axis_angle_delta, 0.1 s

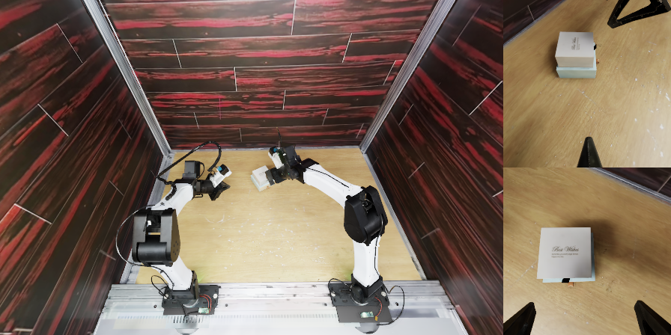R 467 -38 135, 55 29 -79, 47 -88 0, 93. L 396 183 134, 38 -71 -59, -88 -48 1, 0. Camera -112 61 892, 63 1 -78, -1 -100 -3

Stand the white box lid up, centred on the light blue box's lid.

right position: -0.3 -0.2 1.6; rotation: 0.47 -0.84 0.26 1.9; gripper: 9.4
left position: 0.0 0.0 0.0; rotation: -0.41 -0.68 -0.61 0.1
